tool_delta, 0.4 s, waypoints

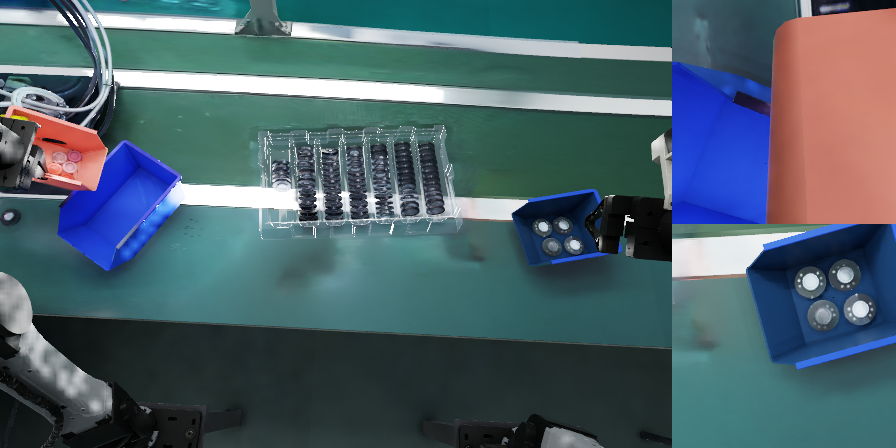R 363 509 203, 3 90 43, 100 1 -9, 93. L -465 621 336, -5 99 12, 14 -12 98, 3. Camera 803, 0 93 38, 100 0 0

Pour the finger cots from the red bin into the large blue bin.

R500500500 L502499503501501500497
